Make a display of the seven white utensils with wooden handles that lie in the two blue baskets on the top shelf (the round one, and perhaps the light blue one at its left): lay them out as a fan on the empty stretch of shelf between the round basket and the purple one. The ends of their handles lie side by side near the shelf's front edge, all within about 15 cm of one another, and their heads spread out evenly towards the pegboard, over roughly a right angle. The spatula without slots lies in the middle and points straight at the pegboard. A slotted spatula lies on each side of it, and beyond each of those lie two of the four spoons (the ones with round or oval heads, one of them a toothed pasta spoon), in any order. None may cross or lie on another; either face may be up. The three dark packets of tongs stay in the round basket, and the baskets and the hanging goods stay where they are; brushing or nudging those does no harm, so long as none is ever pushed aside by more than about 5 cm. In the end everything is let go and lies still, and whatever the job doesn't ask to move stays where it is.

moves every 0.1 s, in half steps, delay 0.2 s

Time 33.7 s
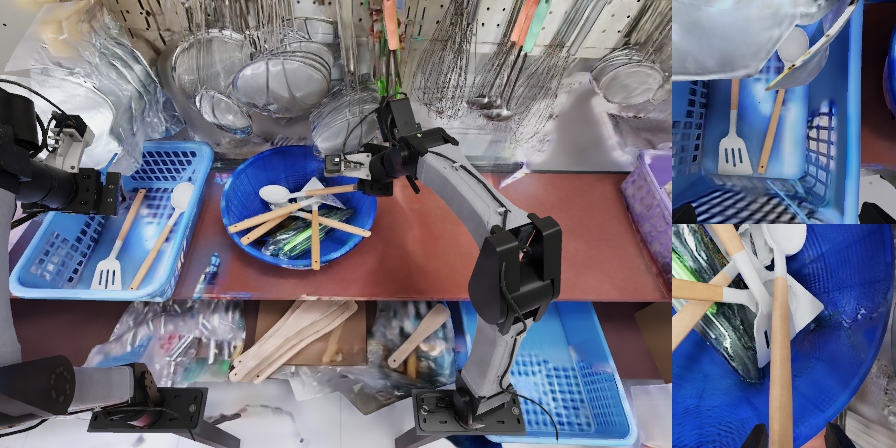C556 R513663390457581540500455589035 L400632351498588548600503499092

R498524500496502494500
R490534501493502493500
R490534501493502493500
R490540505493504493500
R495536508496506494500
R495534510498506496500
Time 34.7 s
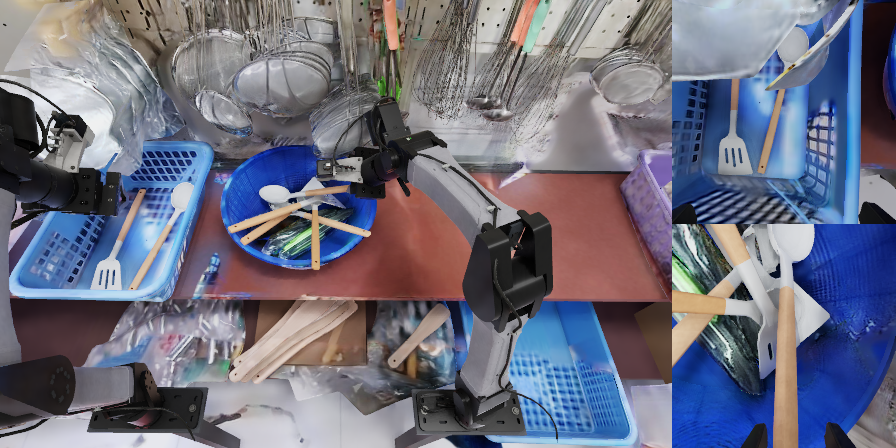C556 R509666390458581540497455589035 L400632351498588548600503499092

R498548506492508495500
R500542506492508497500
R502534504494506497500
R504534504494506497500
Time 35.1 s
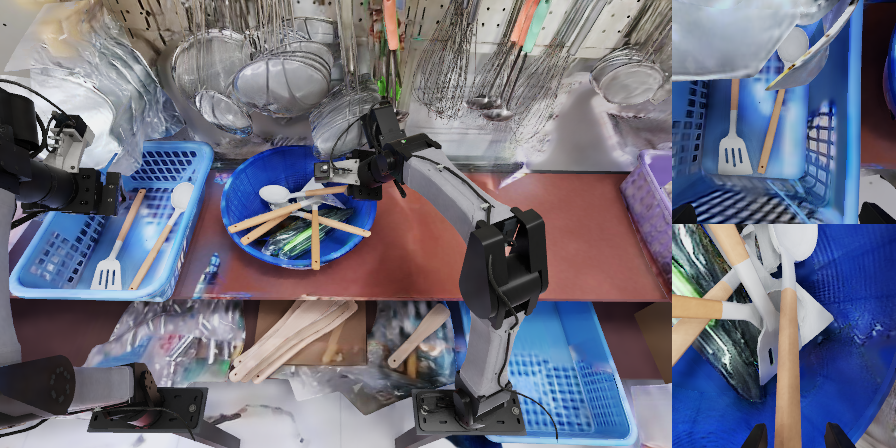C556 R508668391458582540497455589035 L400632351498588548600503499092

R504534504494506497500
R504534502494506497500
R504534502494506497500
R504534502492506497500
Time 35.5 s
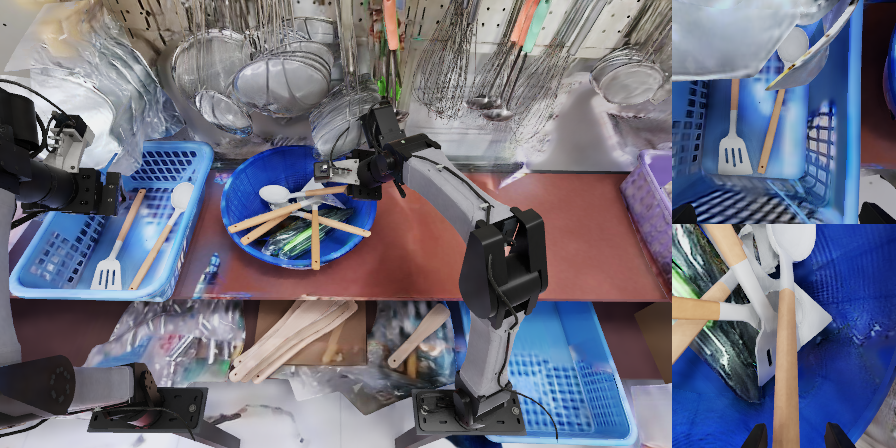C556 R508668391458581540497455589035 L400632351498588548600503499092

R506534500492506497500
R506534500492506497500
R506534500492506497500
R506534500492506497500
R506534500492506495500
R506534500492506495500
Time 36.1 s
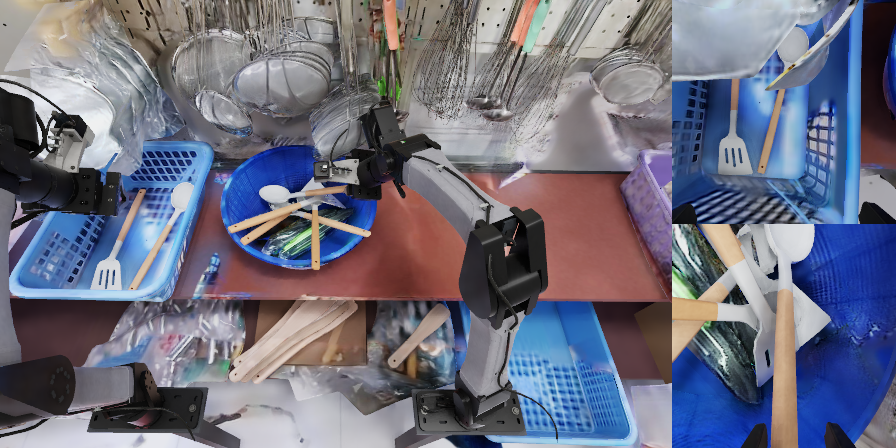C556 R508668391458581541497454589035 L400632351498588548600503499092

R506530498492504495500
R504528496492504497500
R504528496492502497500
R504528496492502497500
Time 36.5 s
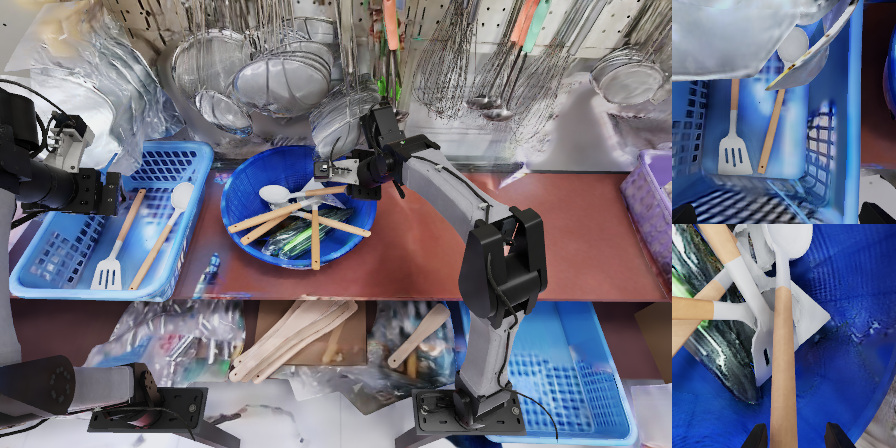C556 R508669392459581541499454589035 L400632351498588548600503499092

R504528496494502497500
R504528496494502497500
R504528496492502497500
R503528494492502495500
R503528494492502495500
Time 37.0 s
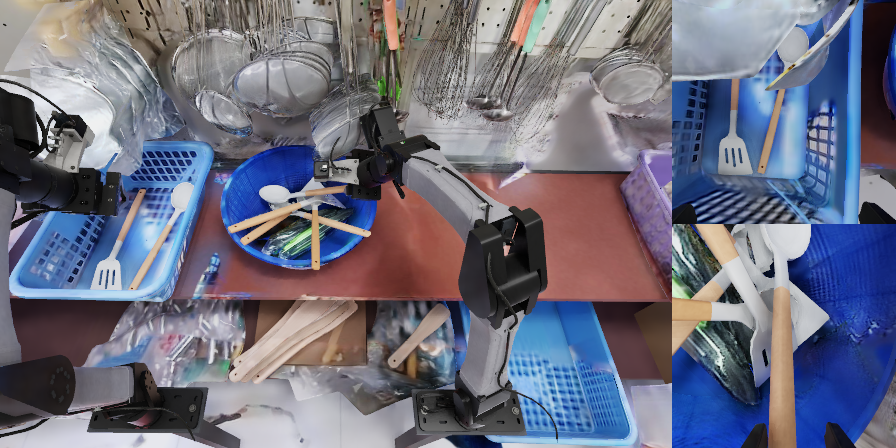C556 R508669392458581542499454589035 L400632351498588548600503499092

R503528494492502495500
R503528494492502495500
R503532494492502497500
R503532494492502497500
R502536494492502497500
R503538492492500497500
R503542490492500495500
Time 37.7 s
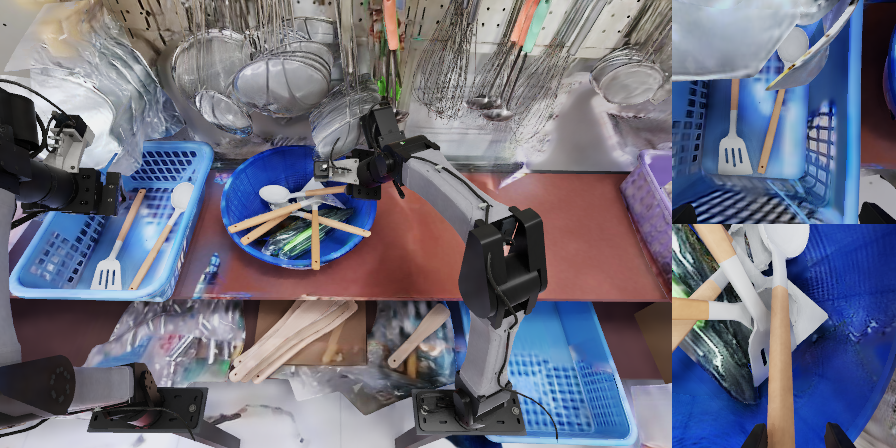C556 R508669392459581542499454589035 L400632351498588548600503499092

R503548488490500495500
R505552486488500495500
R505554484488500495500
R503540490492500495466
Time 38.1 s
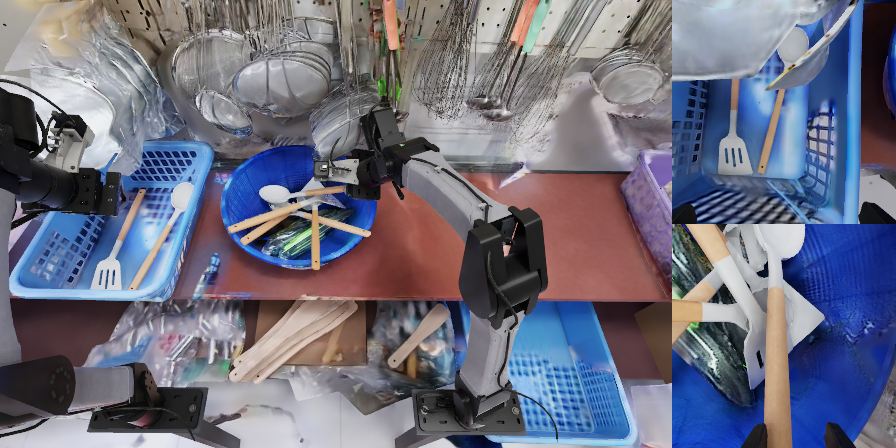C556 R508670392459580543500453588035 L400632351498588548600503499092

R500520496496500498466
R498504498498500500485
R498504498498500498484
R498504498498500498484
